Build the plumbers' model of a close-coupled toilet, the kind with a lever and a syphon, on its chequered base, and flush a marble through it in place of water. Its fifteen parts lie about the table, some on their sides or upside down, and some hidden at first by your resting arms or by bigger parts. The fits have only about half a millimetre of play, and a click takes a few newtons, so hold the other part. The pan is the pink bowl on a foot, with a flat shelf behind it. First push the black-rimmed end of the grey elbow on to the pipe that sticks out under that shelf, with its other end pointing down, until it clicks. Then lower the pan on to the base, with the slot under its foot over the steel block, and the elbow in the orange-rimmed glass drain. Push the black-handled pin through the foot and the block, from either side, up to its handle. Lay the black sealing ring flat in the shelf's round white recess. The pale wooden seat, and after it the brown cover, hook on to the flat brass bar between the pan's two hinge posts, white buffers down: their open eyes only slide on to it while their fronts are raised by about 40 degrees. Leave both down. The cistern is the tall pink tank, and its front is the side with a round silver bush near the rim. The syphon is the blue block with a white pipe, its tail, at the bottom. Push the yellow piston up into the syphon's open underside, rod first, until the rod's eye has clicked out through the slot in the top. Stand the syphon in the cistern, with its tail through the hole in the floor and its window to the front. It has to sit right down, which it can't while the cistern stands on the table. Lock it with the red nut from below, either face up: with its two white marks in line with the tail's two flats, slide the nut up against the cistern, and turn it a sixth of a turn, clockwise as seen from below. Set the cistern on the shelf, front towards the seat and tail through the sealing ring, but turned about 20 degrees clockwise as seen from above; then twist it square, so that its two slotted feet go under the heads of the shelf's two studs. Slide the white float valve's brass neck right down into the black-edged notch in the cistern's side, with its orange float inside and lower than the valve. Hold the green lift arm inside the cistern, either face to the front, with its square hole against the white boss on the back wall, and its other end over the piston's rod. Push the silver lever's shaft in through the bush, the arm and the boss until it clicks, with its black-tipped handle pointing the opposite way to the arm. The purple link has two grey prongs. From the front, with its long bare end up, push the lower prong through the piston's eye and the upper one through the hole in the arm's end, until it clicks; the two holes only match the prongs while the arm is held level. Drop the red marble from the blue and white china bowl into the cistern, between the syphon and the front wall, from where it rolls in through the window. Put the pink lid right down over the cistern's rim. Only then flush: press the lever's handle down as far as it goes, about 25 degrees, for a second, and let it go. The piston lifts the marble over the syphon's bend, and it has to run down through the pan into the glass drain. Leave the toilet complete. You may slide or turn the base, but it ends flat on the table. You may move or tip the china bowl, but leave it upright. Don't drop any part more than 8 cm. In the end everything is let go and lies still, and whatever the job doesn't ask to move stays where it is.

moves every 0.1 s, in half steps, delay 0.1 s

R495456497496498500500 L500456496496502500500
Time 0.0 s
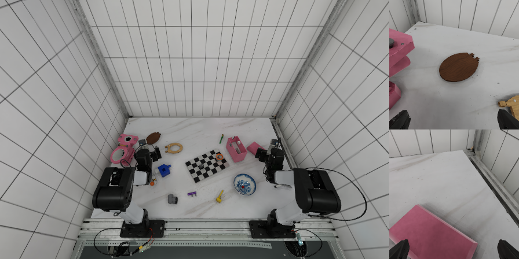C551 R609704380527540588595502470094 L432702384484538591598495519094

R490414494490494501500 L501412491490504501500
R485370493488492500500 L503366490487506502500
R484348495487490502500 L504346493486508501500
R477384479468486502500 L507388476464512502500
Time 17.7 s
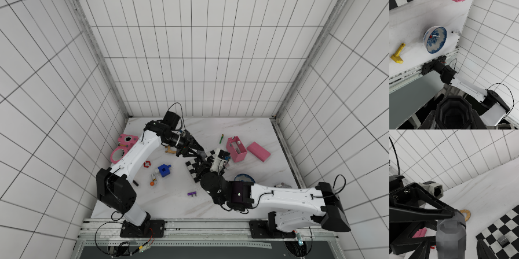C551 R509653338475521594579560508051 L511656346587547485549418530034

R492496516
R495496520502500504500
R494498517
R492496516
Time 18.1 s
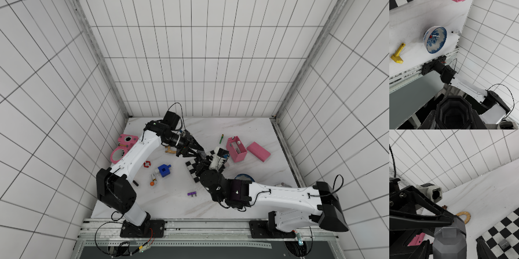C551 R509654340475520595579560508051 L511656346587547485549418530034

R491496518
R492496516
R495494513
R496490507
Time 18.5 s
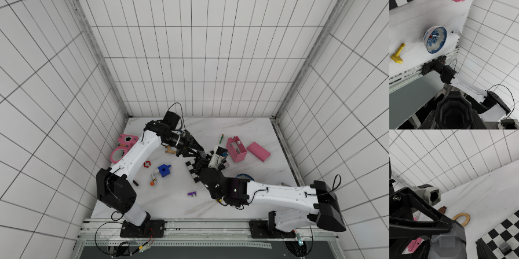C551 R508655342475520595580560508051 L511656346587547485549418530034

R495490504
R498490503
R498490503
R498492503
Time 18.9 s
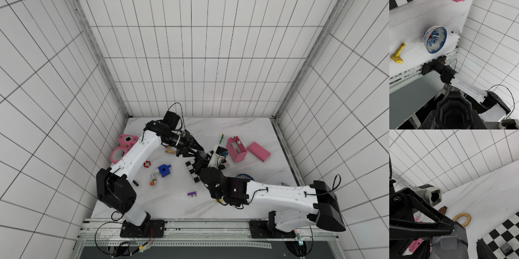C551 R508655342475520595579560508051 L511656346587547485549418530034

R499492502
R499494502
R500496500
hold
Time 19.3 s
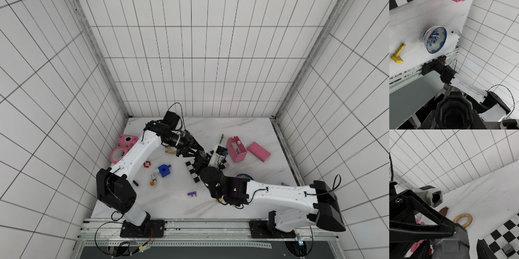C551 R508654343475520595579561509051 L511656346587547485549418530034

hold
hold
R500498500502500501460
R500496500502500501460
R500498500500500500468
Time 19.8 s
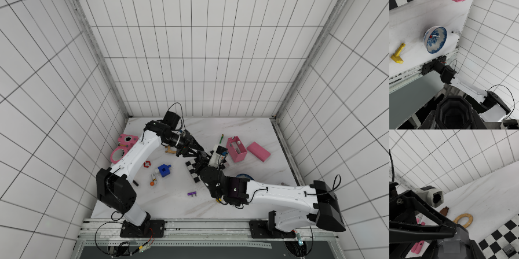C551 R508654343474519595578562509033 L511656346587547485549418530034

R500498500500500500468
R500498500500500500468
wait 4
L500500500500500500516
L499500502500500500516
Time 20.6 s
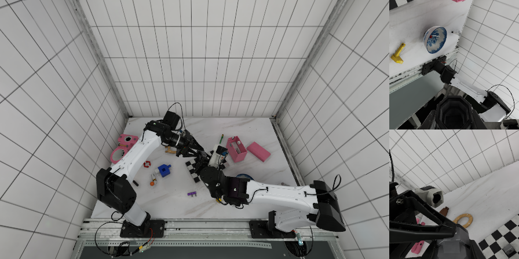C551 R508654343474519595578561509033 L511656346587547485549418530034

L499500502500500500514
hold
L486494503
L475488506
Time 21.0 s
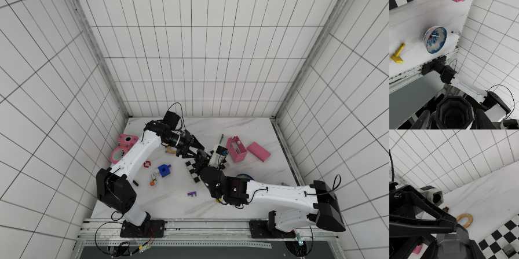C551 R508654343474519595578561509033 L511655346587547485549418530048

L467486508
L471490506
L475494499
L480494495
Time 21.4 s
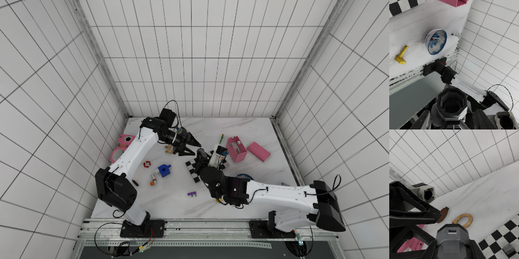C551 R508654343474519595578561509033 L507653348587548487550418529048

L481492496
L482490499
L482490499497500498500
L482490499
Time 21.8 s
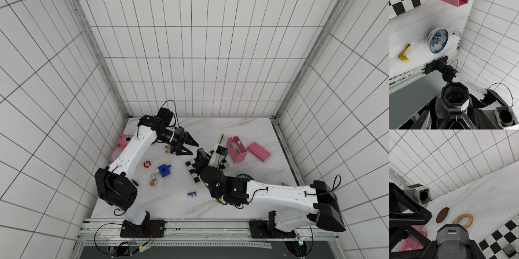C551 R508654343474519595578562509033 L504652348586548486550418529048

L485492498
L490494497
L495498497
hold
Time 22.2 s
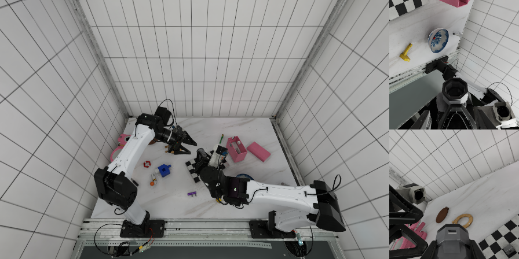C551 R508654343474519595578561509033 L502651348586549487550419529048

hold
hold
hold
hold
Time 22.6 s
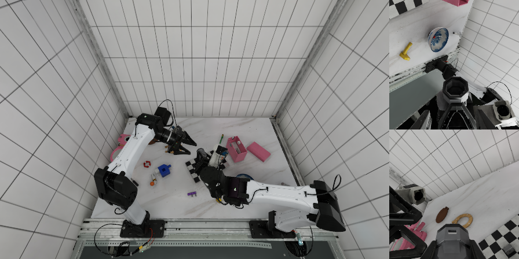C551 R508654343474519595578561509033 L502651348587548486550419530048

L472508509510498503540
L445516518520496510540
L430520523527494514524
L420528520530496520500
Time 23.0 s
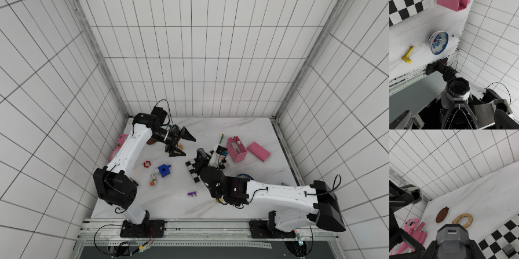C551 R508654343474519595578561509033 L498651350587548490549417527088

L417532513533498527500
L417532511532498528500
L415532510533500531500
L413530509533502531500
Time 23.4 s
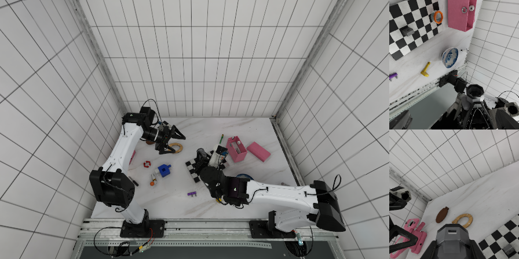C551 R508654343474519595578561509033 L485654356583556501554418518090

L412532510532502533500
L409532511531502535500
L409532511529504536500
L407532512528504538500
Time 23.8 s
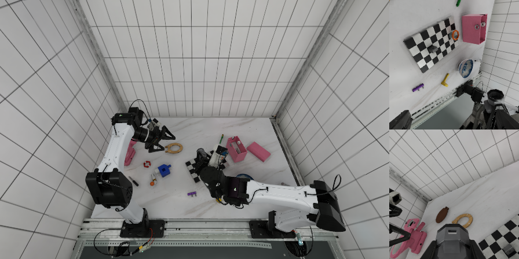C551 R508654343474519595578561509033 L472658360576564511564423507090

L407532512526506539500
L406532513525506540500
L406530516522506541500
L429524513515506533500
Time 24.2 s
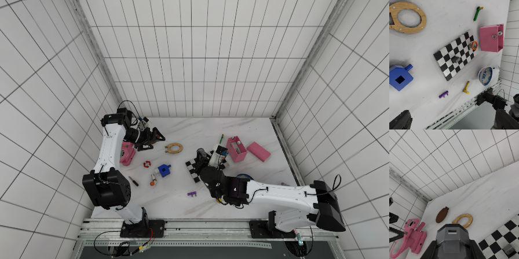C551 R508654343474519595578561509033 L458661363566572520574433498090

L429524518514506534500
L422526521513506536500
L408530524514506539500
L424524522513504533500
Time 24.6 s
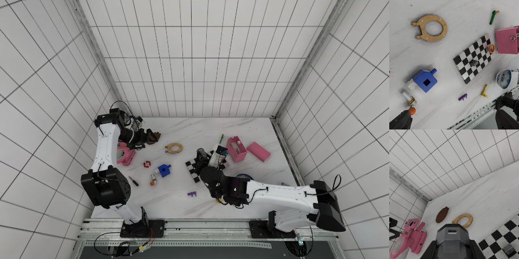C551 R508654343474519595578561509033 L447664365557579524582443493090

L423524524512506535500
L419522526511506537500
L404524531510506541500
L420520524507504535500
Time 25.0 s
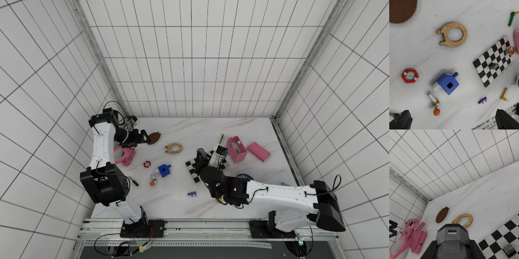C551 R508654343474519595578561509033 L437668368548584527588454488090

L419522522506506536500
L416520524505506538500
L402522527506506541500
L418520523503506534500
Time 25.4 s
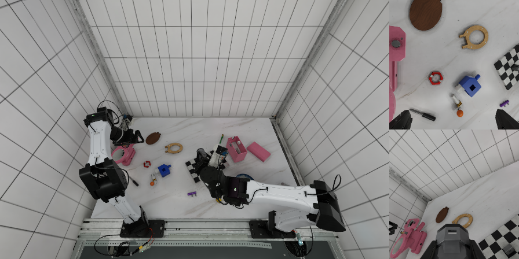C551 R508654343474519595578561509033 L426671372537589528593466485090

L419526522500506535500
L418530523499508537500
L410534525499506537500
L422528521499504532500
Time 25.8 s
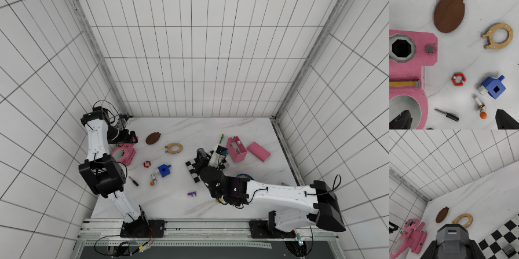C551 R508654343474519595578561509033 L415675375527593527596478481090

L432530515499504529500
L444526515501504526500
L450526514500502523500
L453530512499500521500
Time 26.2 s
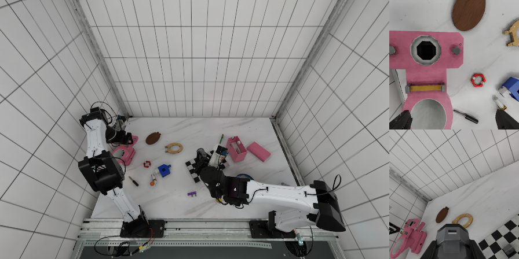C551 R508654343474519595578561509033 L407679377518595526597487478090

L457530509496500519500
L464530506495500516500
L467528504496500514500
L470526503496498514500
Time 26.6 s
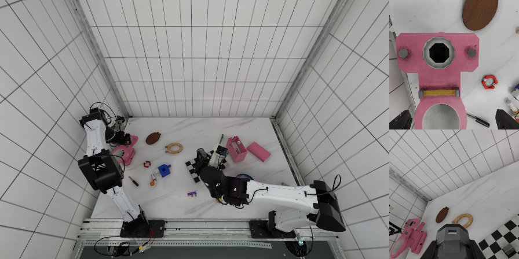C551 R508654343474519595578561509033 L403682379514595526597492477090

L471524501496498514500
L471526501495498513500
L474524501496498511500
L478522498495498509500
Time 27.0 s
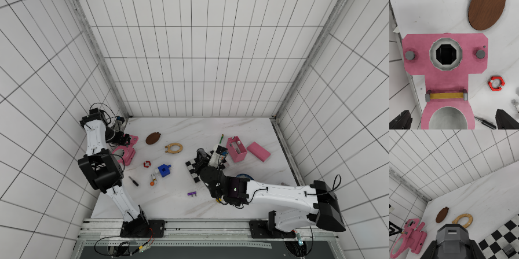C551 R508654343474519595578561509033 L401684379512596526597495476090

L483516497495498509500
L486514496495496509500
L488514497495496509500
L488514497496496507500
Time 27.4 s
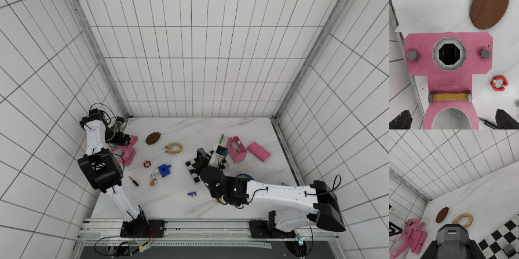C551 R508654343474519595578561509033 L400685379511596526597496476090

L490514497497496505500
L494510499
L496504500
hold
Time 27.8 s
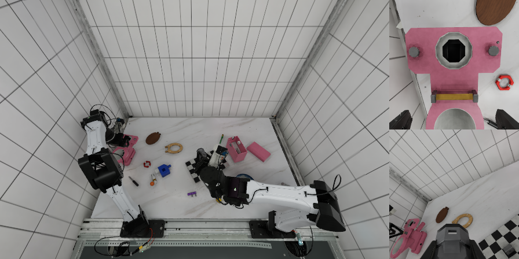C551 R508654343474519595578561509033 L399687379508597524597498477090

hold
hold
hold
L506520506
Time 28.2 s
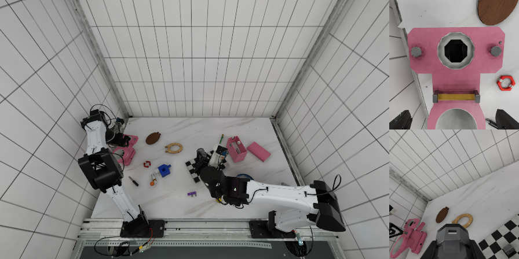C551 R508654343474519595578561509033 L398687379507597525597498477090

L510536511500502500500
L512546512
L508540514
L506532517
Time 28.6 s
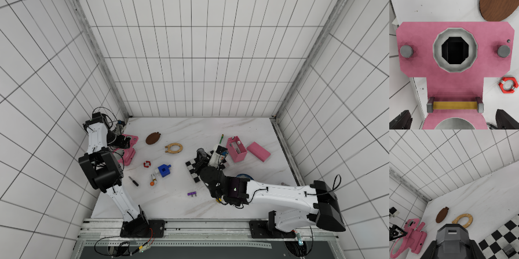C551 R508654343474519595578561509033 L399692379508597523598497478090

L504526516
L505522515
L505516510
L507516509
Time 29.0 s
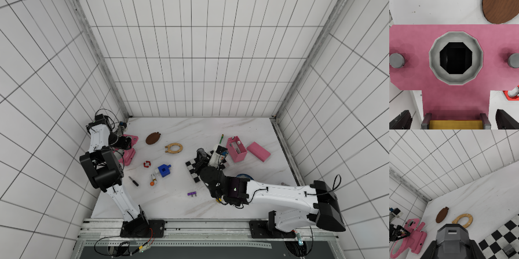C551 R508654343474519595578561509033 L399696380507597524598498478090

L507516509
L505520508
L508520507
L507516504
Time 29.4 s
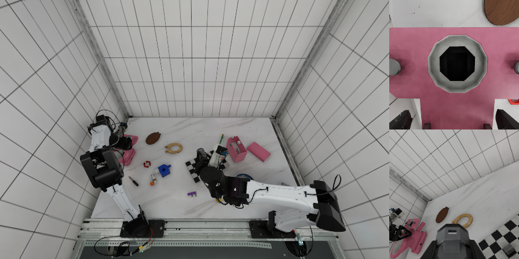C551 R508654343474519595578561509033 L399698381507597525598499478090

L507508504
L507504504
L508504502
L508504502
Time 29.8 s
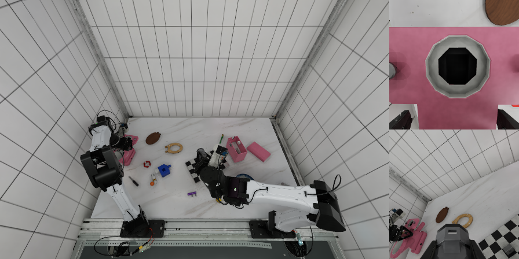C551 R508654343474519595578561509033 L399699382507597525598499478090

L508504502
L506502501
L503502499
hold
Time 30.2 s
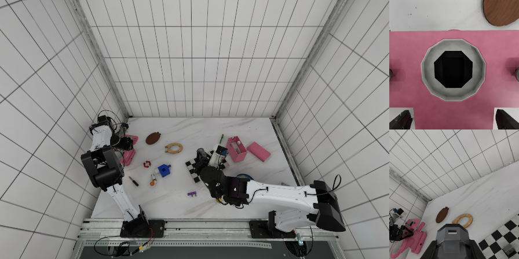C551 R508654343474519595578561509033 L399699382507597525597499477090

hold
hold
L501502498498500499460
L501502498500500500460
L501500498500500500460
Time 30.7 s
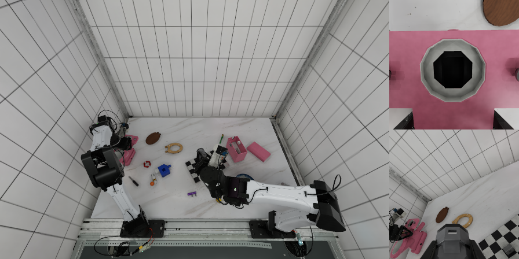C551 R508654343474519595578561509033 L399699382507597525597499477067

L502502497498500499460
L502502497498500499460
L502500497498500499460
L502500497
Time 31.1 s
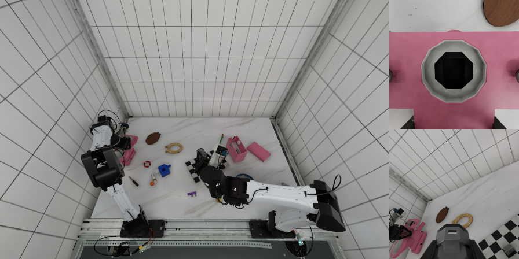C551 R508654343474519595578561509033 L399699382507597525597499477062

L501502498
L501502498
L501500498
R503508495507488497490 L502470497
R506514490511476493490 L505440496501502498490
R510518487512474491490 L504428498
R508514486515470490490 L521414489507512500490
R501508487517466491490 L537404485514520499490
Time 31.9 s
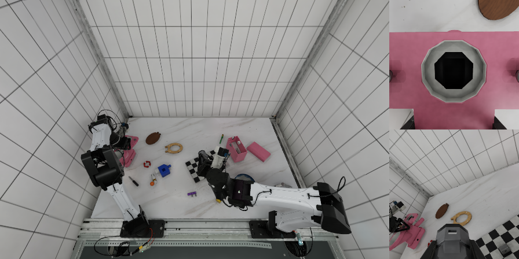C551 R510657342467518593579559517033 L401697380510598520597495477062

R500512484518464490490 L552400480518526497490
R500512484520462491490 L568390473526534495490
R498510480520462491490 L580390468532538493490
R498510480520462491490 L584402464530540492490
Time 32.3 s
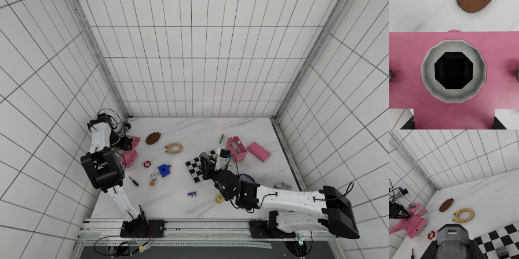C551 R512660340454514588578553532033 L407691375514597518594492468062

R497510477520460491490 L587420464529542490490
R498514476522458490490 L590436463528544489490
R498514476520460491490 L585444467528542489490
R498514473521458489490 L587444468531542488490
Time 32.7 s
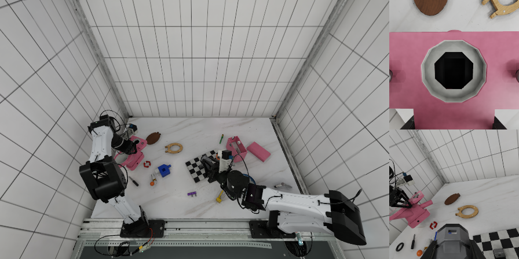C551 R513663338441511580574547548033 L419686366523596519587489452062

R496512472522458490490 L588442469533542487490
R499512471521460492490 L585444472533540487490
R500516469521458492490 L585444472533542487490
R498516468522456490490 L587446471533542485490
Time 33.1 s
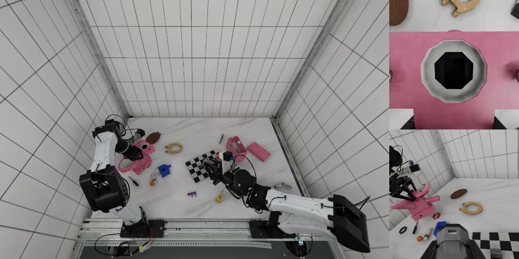C551 R515666337430510571568540562033 L431684358531593518576487437062

R499514467521458492490 L586450470531540484490
R498514464521456492490 L590450467531542484490
R499516462522454490490 L592448464532542482490
R501516463521456492490 L589450465530540481490
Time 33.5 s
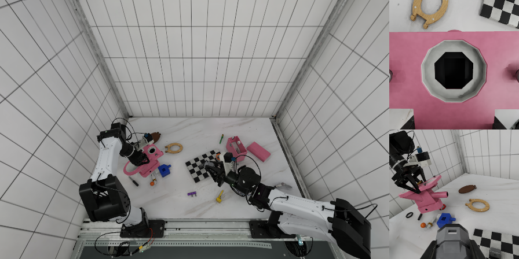C551 R517669335420509559558532575033 L442682352538591517563488423062

R502518462522456490490 L591450461528540480490
R501522459522454490490 L593450462528540480490
R502520462521456492490 L590452463528538480490
R503524460521456492490 L592452460528538477490
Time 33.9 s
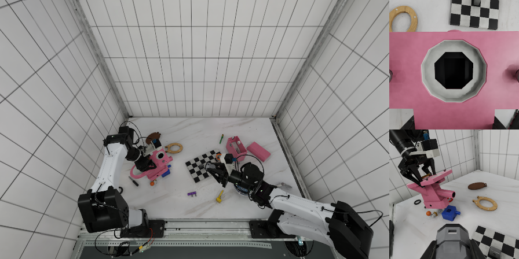C551 R519671333411510545546524586033 L454681344545588513547489412062

R501528459522454490490 L593454458527540474490
R503534460521456489490 L589454460527538474490
R505536461519456488490 L591460461525538473490
R506534459519454488490 L592466460525538473490
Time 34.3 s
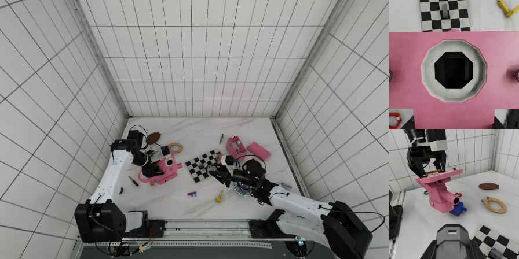C551 R520674331405511530532515594033 L466680336551585508529491405062

R508534460516456489490 L591470461525538473490
R502534462516458489490 L587474468526534472490
R497526466515462490490 L580476476526530472490
R495520469513466494490 L573476483525526471490
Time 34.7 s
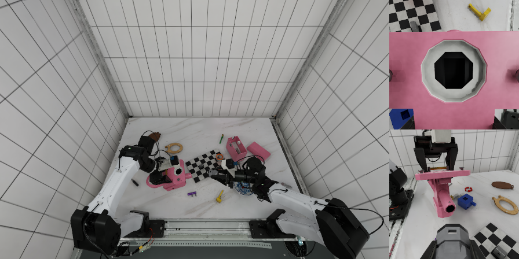C551 R522678328402515515516507598033 L476682327555583500510493401062

R497518475510470495490 L564472490524520472490
R499518478508476495490 L558468497521516473490
R500514481505480496490 L547462503521512473490
R492512481504486498490 L538456507518508474490
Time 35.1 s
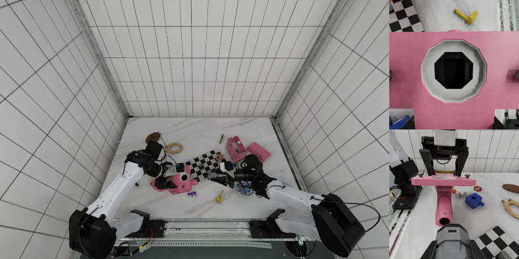C551 R522680326402517504505502600033 L482685323557582496500496400062

R486512485501488498490 L532454510517504475490
R482512487501490498490 L528452508516504477490
R479508488503492499490 L528454508514504476490
R477504488504492500490 L526454507513504478490
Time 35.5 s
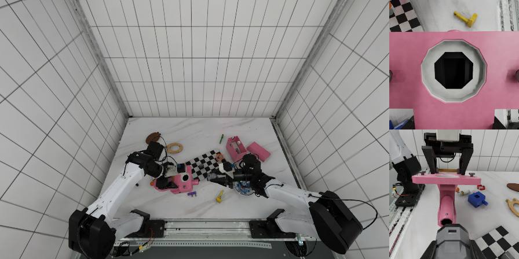C551 R521682325402518501502502600033 L483686323558581497499497400062

R476502490503494502490 L526456507513504478490
R480502495503496502490 L525458505512504479490
R487500495503496502490 L520466505510504483490
R493496496 L514476504505504487490
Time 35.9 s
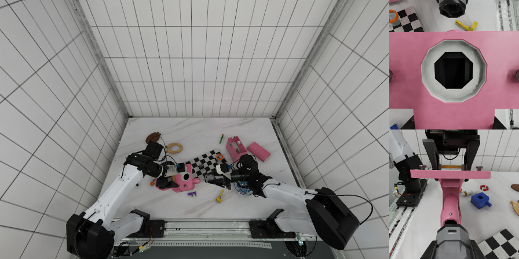C551 R518683324402519500500502600033 L485682323563578500499501400062

R493496496 L509484505504502493490
R494498494 L504490505
R494498494 L501492505
R494500494 L500496504
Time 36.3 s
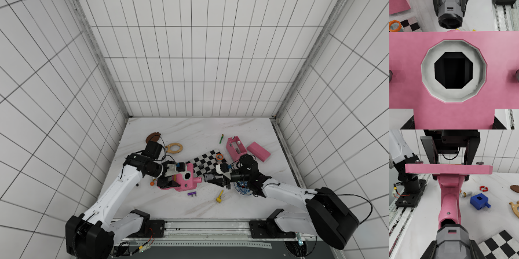C551 R518682325402518500500501600033 L487680323566575500497503400062

R496500495
hold
hold
hold
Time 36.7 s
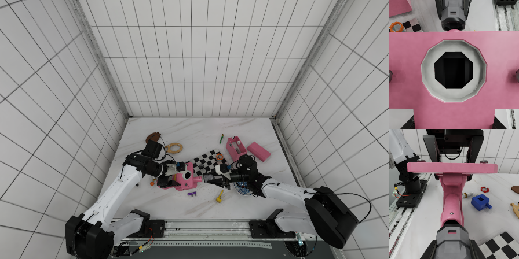C551 R518682324402518499499500600033 L487680324566575501497503400062

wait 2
R497500498
R492498498497500498490
R489498498
R488498500495502497490
R493504503494504494490
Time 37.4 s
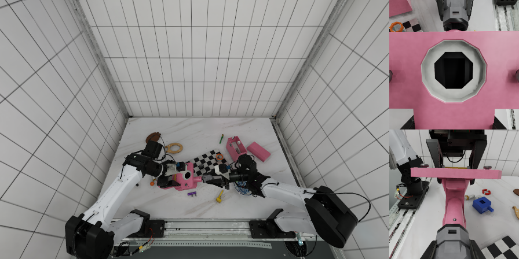C551 R516681323402517497497500600033 L487680324566575501497503400062

R498508503494504494490
R501510505494504494490
R502512504494504494490
R502512504494504494490
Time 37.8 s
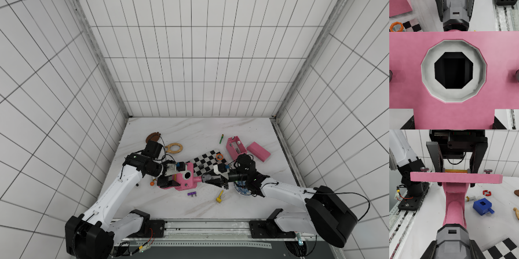C551 R515680323402518497497500600033 L487680324566575501497504400062

R501512503496504495490
R499510502495504497490
R496508502
R496506502
